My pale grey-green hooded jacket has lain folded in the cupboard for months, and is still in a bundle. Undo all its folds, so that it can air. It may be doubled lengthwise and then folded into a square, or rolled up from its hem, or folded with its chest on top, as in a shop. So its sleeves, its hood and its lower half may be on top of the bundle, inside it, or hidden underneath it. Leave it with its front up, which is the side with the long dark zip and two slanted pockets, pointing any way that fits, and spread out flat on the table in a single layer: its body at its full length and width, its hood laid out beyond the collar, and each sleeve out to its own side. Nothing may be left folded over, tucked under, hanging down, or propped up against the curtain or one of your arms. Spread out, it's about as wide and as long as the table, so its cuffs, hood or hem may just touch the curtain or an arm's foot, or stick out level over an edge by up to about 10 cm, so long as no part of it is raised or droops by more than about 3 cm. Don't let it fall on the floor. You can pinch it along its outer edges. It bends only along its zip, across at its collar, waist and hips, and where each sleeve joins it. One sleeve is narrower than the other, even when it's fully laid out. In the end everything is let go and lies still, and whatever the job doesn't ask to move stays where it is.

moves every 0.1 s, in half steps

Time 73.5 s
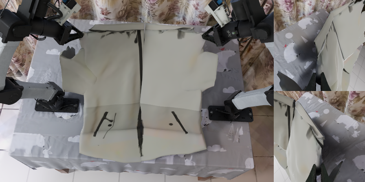C565 R559691402440571537570524568009 L449689399569566530558475422010

R488536577505494486492 L486546559508496519491
R488538579503494484492 L488548559506498520491
R488538579503494484492 L487550561505498518491
R488534575503494486492 L488546557505498516491
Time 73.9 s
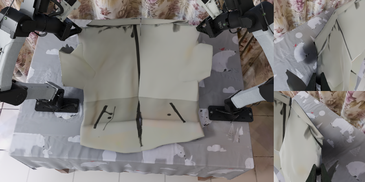C565 R557696415444574537570518570009 L445694408562569537563483424010

R482530576503492488492 L486544557503498516491
R478526578501492492492 L485544561501498514491
R475518572500490496492 L484542557501498512491
R473514572500490498492 L478540558501496510491
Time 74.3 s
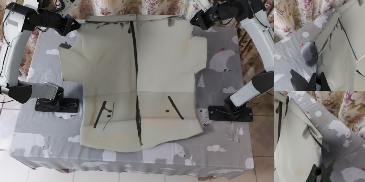C565 R553701427447577536569514571009 L443698416557572540567487426010

R470510575500488500492 L470540558496494506491
R471510570500488500492 L470538556496494504491
R469514573498488500492 L470538558494496504491
R471514570498488500492 L470536556494496502491
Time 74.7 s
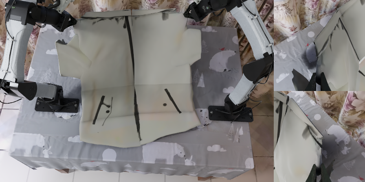C565 R547703438446577534566514574009 L437701424555572542570488430010

R473512568498488502492 L470536554494494502491
R485510545498492502492 L481530540494498502491
R489508535496492502492 L484530533494498502491
R488504533498492500492 L484528531494496500491
